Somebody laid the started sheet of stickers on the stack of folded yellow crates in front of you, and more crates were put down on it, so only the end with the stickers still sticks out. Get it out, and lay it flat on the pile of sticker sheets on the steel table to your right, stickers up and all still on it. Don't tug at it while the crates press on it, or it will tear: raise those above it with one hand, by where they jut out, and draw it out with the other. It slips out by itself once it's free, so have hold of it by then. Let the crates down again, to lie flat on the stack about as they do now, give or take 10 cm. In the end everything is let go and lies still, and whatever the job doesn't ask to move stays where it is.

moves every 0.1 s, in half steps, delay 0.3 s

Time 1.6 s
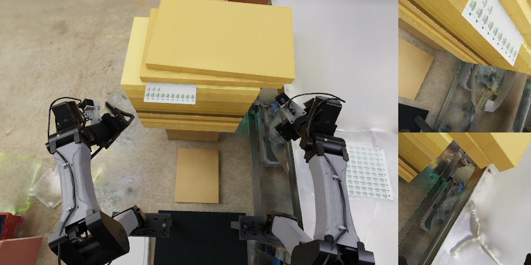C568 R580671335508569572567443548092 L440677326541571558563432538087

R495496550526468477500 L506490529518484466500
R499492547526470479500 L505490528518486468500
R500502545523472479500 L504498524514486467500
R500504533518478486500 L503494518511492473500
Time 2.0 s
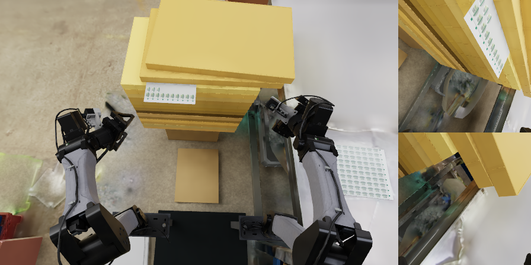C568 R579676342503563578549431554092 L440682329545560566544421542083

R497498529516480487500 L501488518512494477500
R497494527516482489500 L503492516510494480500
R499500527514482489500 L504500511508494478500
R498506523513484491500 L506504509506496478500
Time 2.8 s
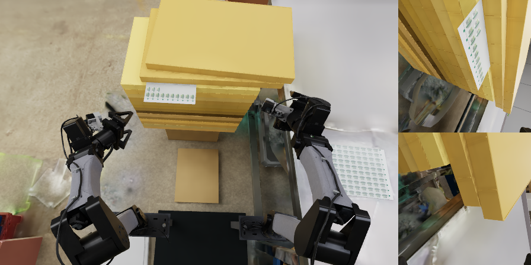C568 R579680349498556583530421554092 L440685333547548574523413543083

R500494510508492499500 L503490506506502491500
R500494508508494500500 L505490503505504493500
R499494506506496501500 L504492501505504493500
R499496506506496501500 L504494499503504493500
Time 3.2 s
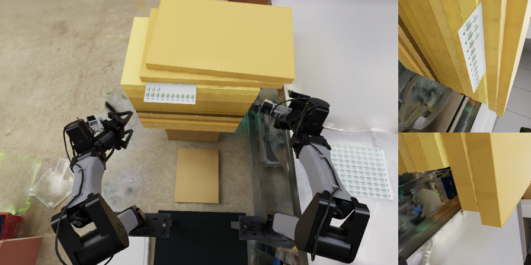C568 R579681350496554584525419553092 L440686333547545576518411542083

R499498504 L504494499503502495500
L504496499
hold
hold
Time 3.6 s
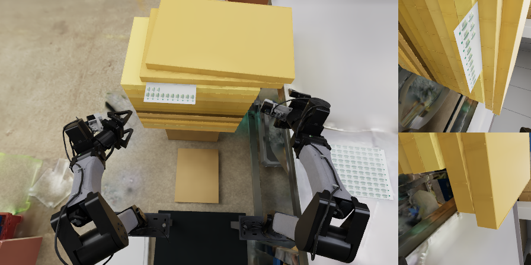C568 R579680351495552585524418551092 L440685334548543576517410541083

hold
hold
hold
hold
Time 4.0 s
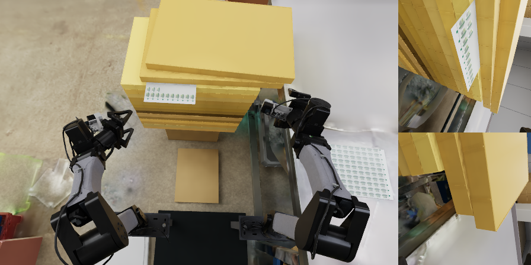C568 R579680351494551586524417551092 L441685334549542576516410540083

hold
R499506525501496494500 L503514514505502495500
R496510552502492487500 L504530530508506490500
R493514579503490481500 L507544546513508485495
R492496597510490476500 L508542555517510484495
R490480606517488472500 L514530561524510485500
R493482605519492474500 L517516566528512487500
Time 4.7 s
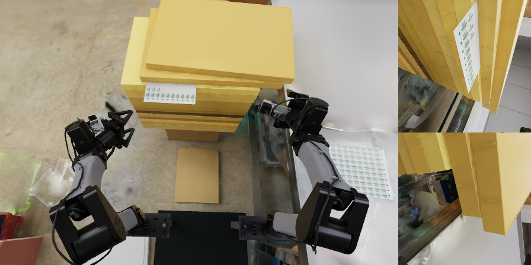C568 R579687355493555583521419555092 L440691336551540576512409540081

R499490602520494476500 L517512568530512488500
R501498602518496476500 L517510570530512486500
R502506587519498482500 L517504580532514488493
R502512575520500486500 L516496593539516489493
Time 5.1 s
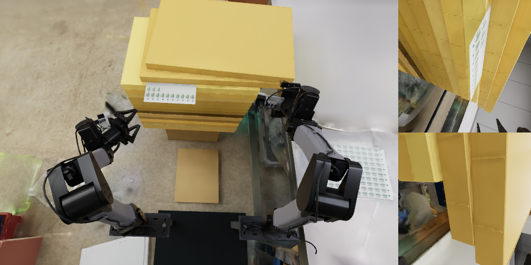C568 R578691371492552585508415553092 L443702345559529575503406534078

R499520551520502490500 L518486596544516496491
R499522537521502492500 L522484585543516500494
R496520523513502493500 L517476560535512502500
R493520518522504496500 L518478552529508503486
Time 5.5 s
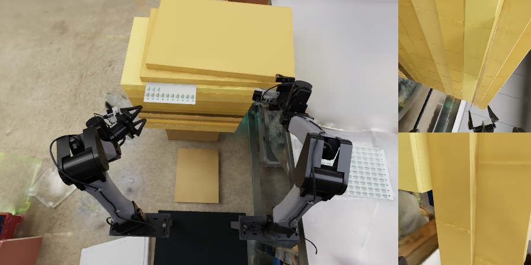C568 R579696380493546589503411546092 L446707357566516574498403523068

R493522516528502497500 L515484546525506501487
R492522514526502497500 L514494540518504501493
R490518512524502499500 L513498536514502499486
R488516510523502502500 L513498534512500500486
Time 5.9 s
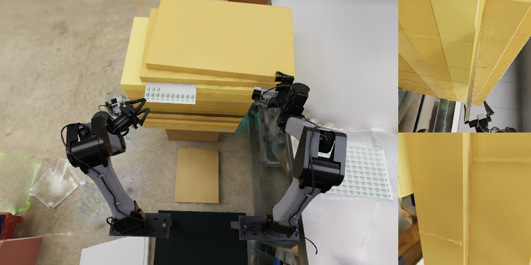C568 R579697383494535593501406535092 L448705363569507572499401510054

R488516510521502502500 L511498537513500502493
R487514509519502505500 L509500535511498502500
R487512505511502504500 L503502528508496500500
R487508507515500505500 L500502522506496501485
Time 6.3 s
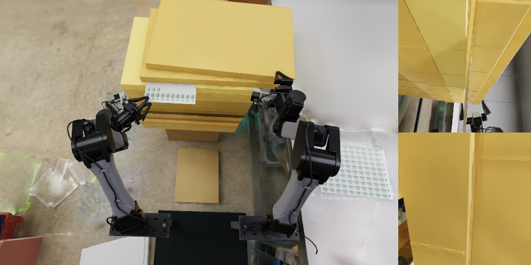C568 R580697385495521598498402521092 L451705367571503570499400505040

R487502509519500505500 L497504519504494501485
R486496513525500505500 L497504519504494501492
R486494511523500504500 L497504519504494501500
R486492511515500505460 L497504517504496501492
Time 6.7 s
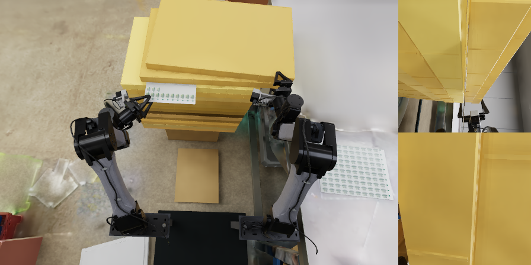C568 R580698386496510599498401510092 L452705368572501569499400503026

R486494511509500504460 L497504515502496500492
R485504509501500506460 L496502511
R485504509501500506460 L495500507
R486504511501500506460 L497500505
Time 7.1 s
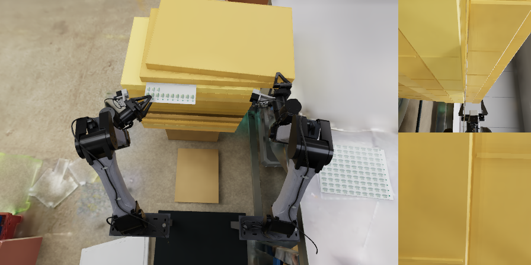C568 R580696386496502600497400502081 L452705369572501569499400502018

R485504509 L496500503
R487504509 L498500502500498500482
R487504509 L500500500500500500482
R487504509499496504490 L500500500500500500495
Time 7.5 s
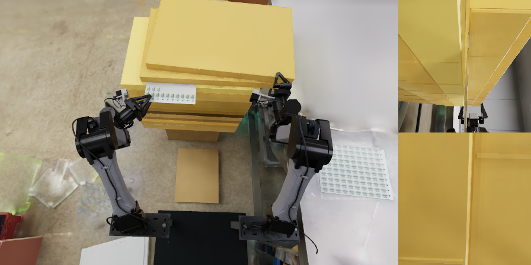C568 R580696386497501600498400501081 L451705370571500570499400502018

R487504509497496505490
R487504507497496505490
R487504507497496505490
R487504507497496505490
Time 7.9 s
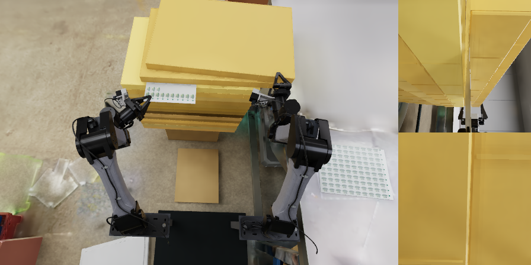C568 R580696386497501600498400501081 L451705370571500571499400502002

R487504507497496505490
R487504507497496505490
R487504507496496503490
R487504507496496503490
R487504507497496505490
R487504507497496505490
R487504507496496503490
R489504506496496503490
R489504506496496503490
R487504507496496503490
R487504507496496503490
R489504506496496503490
R495488505493496503490
R500474502489496504490
R499462506485496505490
R500448508480496504490
R500444508479496506490
R500442508480496504490
R499438506484496503490
R499442504486496503490
R498452502488498502490 L499498476496500501499
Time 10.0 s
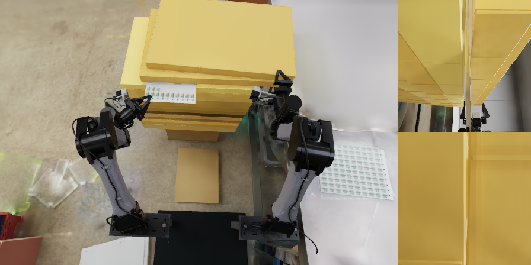C568 R580694387497507600499400507081 L451705370571500571499400502002

R498456500490498502490 L497496454492500501499
R498458498492498501490 L498490425488500502499
R500460498494498501490 L497480407484502501499
R499460496494498501490 L496478413484504501499
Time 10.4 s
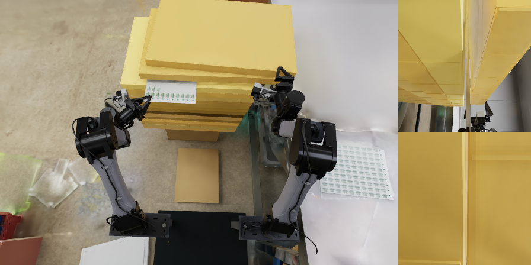C568 R580691388497510599499400510081 L452706369570501571499400502002

R499460496494498501490 L500470413484506501499
R497462496494498501490 L506464411484506501499
R499472496494498501490 L508460403484508499499
R499478494 L509470427488508500499
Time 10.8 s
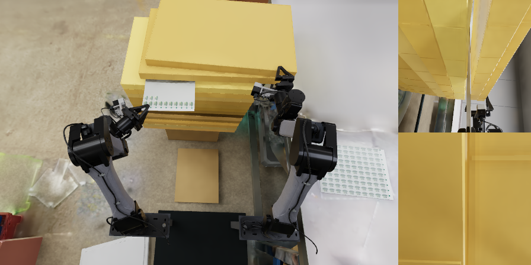C568 R580690389497511599500401511081 L450703357568507573499401510002

R499486496 L509468429487510498499
R502490498 L514466422485510497499
R502492498 L515456408481510495499
R502494500 L514462424485510497499
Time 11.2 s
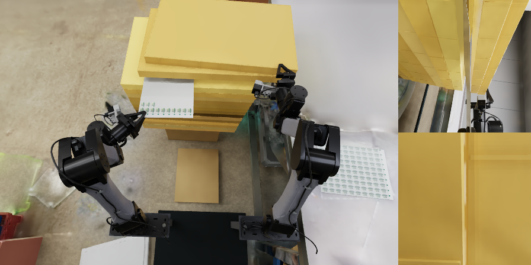C568 R580688388495514599500401514081 L449697347567511573501401515002

R502494500 L523462426485510495499
R502494500 L530468423480510492499
R502494500 L535456414480508492499
R502494500 L529462429484508491499
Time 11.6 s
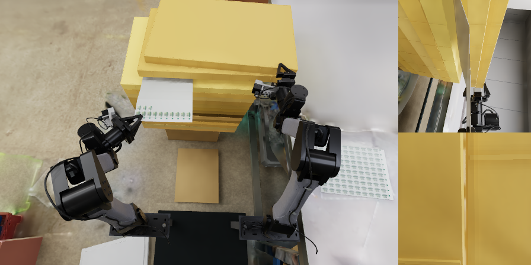C568 R580688388495515599500401515081 L449687338567516572503402518002

R502496500 L539466438482508491499
R502496500 L548468444477508488499
R502496500 L555454447480508490499
R502496500 L546456461486506492499
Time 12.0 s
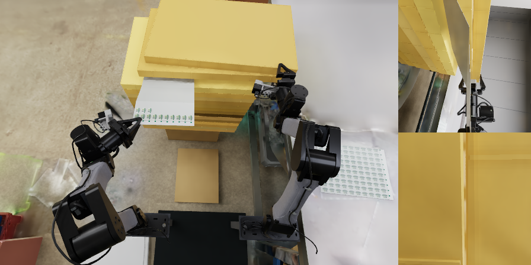C568 R580688388495515599500401515081 L451678331567518572504402520002

R502496500 L542464474486504492499
R502496500 L538474485484500491499
R502496500 L538472487486500492499
R502496500 L531466490491498496499
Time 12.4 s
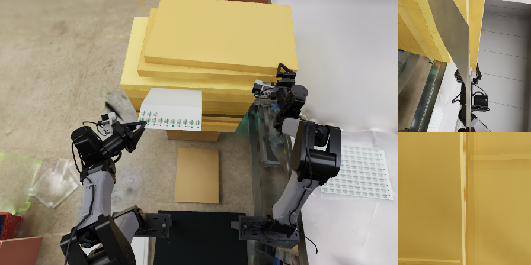C568 R580688388495515599500401515081 L459672325570520569503403525002

R502496500 L523468492493498497499
R502496500 L519472492495498497499
R502496500 L519476492495498497499
R502496500 L519476492
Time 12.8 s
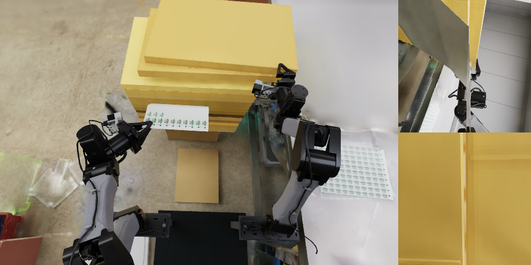C568 R580688388495515599500401515081 L464669324570522568502404528002

R502496500 L517474493
R502496500 L517470493
R502496500 L513474491
R502496500 L509476492
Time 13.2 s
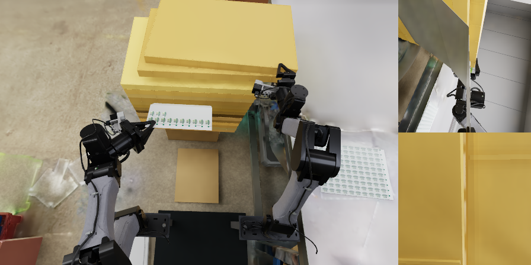C568 R580688388495515599500401515081 L466668324570523568502405530002

R502496500 L505480493
R502496500 L505482493
R502496500 L505482493
L505482493
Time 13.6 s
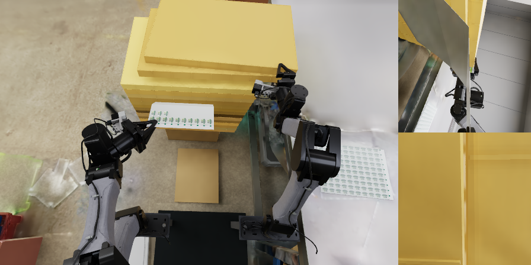C568 R580688388495515599500401515081 L467667324570523568502405531002

L505482493
L503490495
L504496497
hold
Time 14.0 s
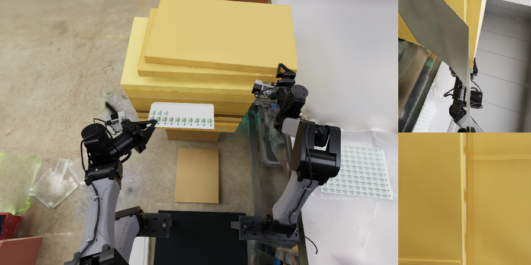C568 R580688388495515599500401515081 L467665324570522568501405530002

hold
hold
hold
hold
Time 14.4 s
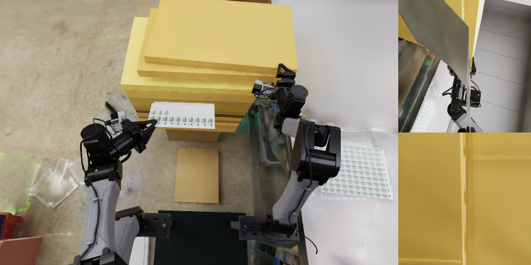C568 R580688388495515599500401515081 L468664323570522568501405530002

L514496499498500500499
L529494501
R500506498504500499490 L546490508496500501499
R499516496508500500490 L554488514
R499528494512500500490 L552490525498492500499
R501536496516500499490 L547494532500488500499
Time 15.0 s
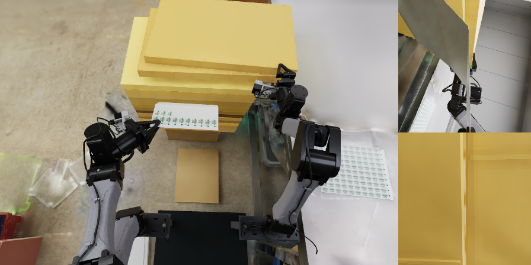C568 R579688388495515599501401515081 L473664323572523565502405532002

R502540502518500499490 L537492544504486501499
R503542504518500499490 L532492553506486501499
R503536504516500497490 L528488560508486500499
R503532504514500497490 L526484562510486500499
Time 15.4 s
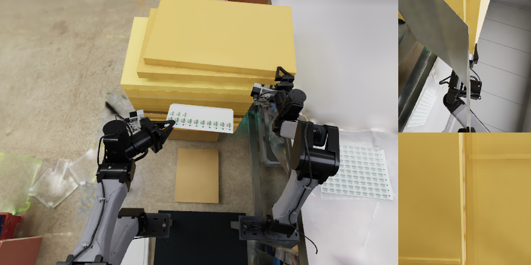C568 R578691386494511599501401511081 L484664323574526561503407536002

R503528504514500497490 L514482550512488500499
R503528504514500497490 L501482536512490500499
R501522506512500498490 L492482524512490500499
R501516506510500498490 L494484520510492500499
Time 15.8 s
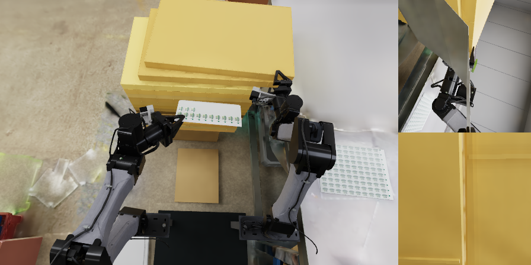C568 R579695386494507600501400507081 L490665330573527563503407537002

R501514506508500499514 L493486518510492500499
R503514506506500499512 L495486517510494500499
R503518504504500499511 L496488513508496500499
R500528502496500499500 L498494509506498499499
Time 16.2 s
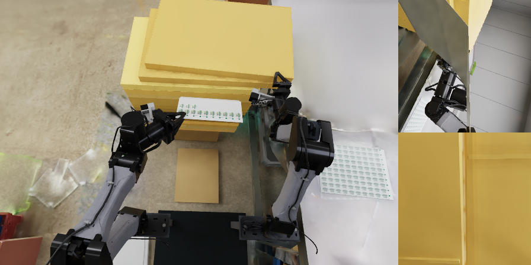C568 R579696386494506600501400506082 L490664331572527565502407536002

R502528498484502499500 L499496504
R501530494472502501500
R502530487458502502500
R503530481445502502500 L500506500
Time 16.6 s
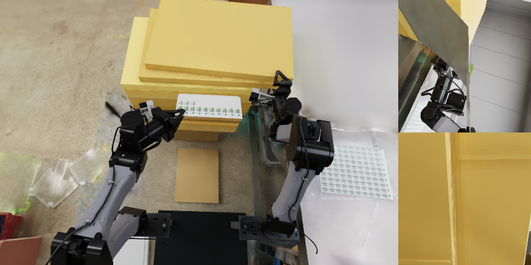C568 R579695386494504600500400504092 L490663332571524567501405532002

R501524475441502501500 L500508498
R503516473441502499500 L500506498
R505488471445502498500 L500506498
R506462468451502499500 L500506498
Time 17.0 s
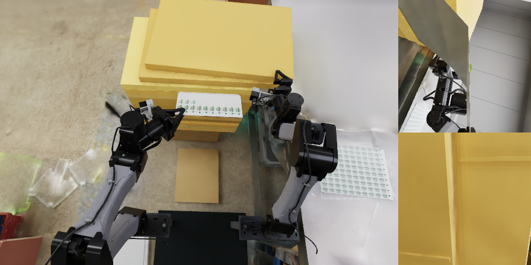C568 R578695384493521597502402521093 L490662333571523567501405532002

R505456450459502500500 L500506498
R503484432459504500500 L500506498
R505520418456504502500 L500506498
R507560431454504503500 L500504498
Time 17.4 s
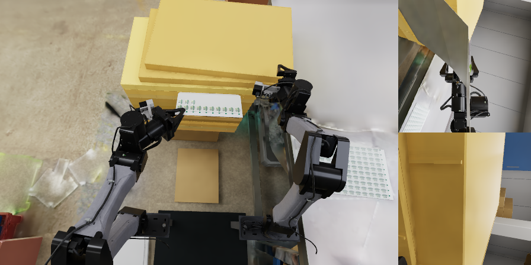C568 R578679383493530595500405530093 L490662333571523567501405532002

R508568423456504502500 L500506498
R506568411458504504500 L500504498
R505558395460504504500 L500504498
R504554412464504503500 L500504498
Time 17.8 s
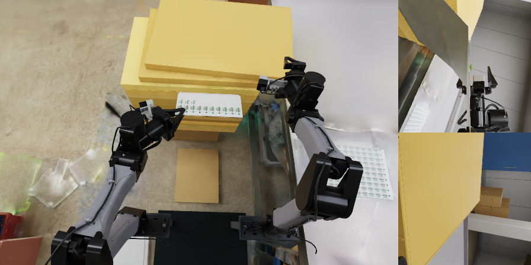C568 R577668376493533594500406533093 L490662333571523567501405532002

R497554411468502504494 L500504498
R490566406464500505494 L500504498
R488574392462498505500 L500504498
R490570412465498507500 L500504498
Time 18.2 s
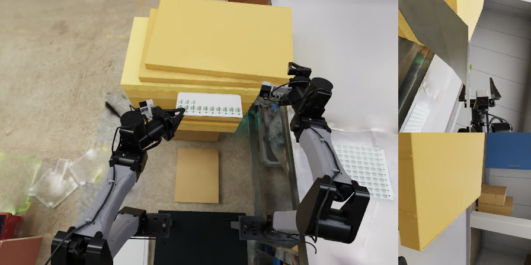C568 R577661365494533594499406533090 L490662333571523567501405532002

R486564413467496506495 L500504498
R479570408465494507495 L500504498
R474574397463494509500 L502504498
R479572412465494509500 L500504498
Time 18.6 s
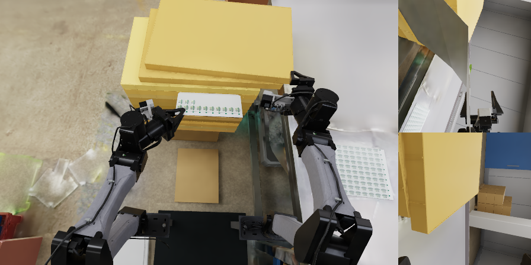C568 R575657354494534594499406534085 L490662333571523567501405532002

R476568417465494509500 L500504498
R472570416461494509500
R466570405461494507500
R471572420461494507500
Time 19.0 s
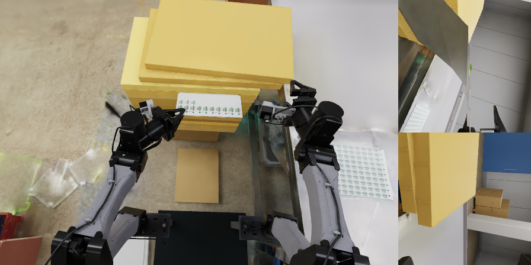C568 R572653342491533594499405533083 L490663333571524567501405532002

R463572424461494507495
R455576425457494510495
R446566419457492510500
R458566431459496508500
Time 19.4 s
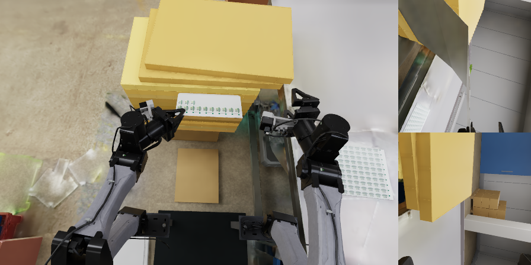C568 R568648330489532594498405532080 L490663332571524567501405532002

R460560438461500507500
R455554443460502505500
R446540439462502505500
R466538449466506502500
